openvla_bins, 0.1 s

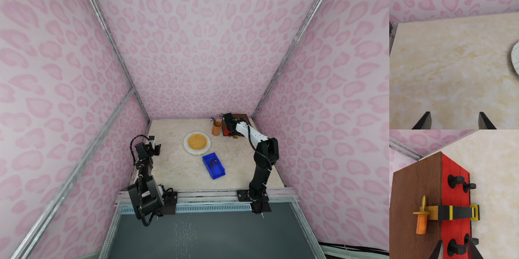R 361 1 912, 60 8 80, -1 100 -9, 23. L -288 121 862, 14 -36 92, 99 10 -11, 42. Camera 887, -1 -64 -77

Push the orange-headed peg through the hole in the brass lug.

128 128 128 128 128 128 62 128 128 128 128 128 128 117
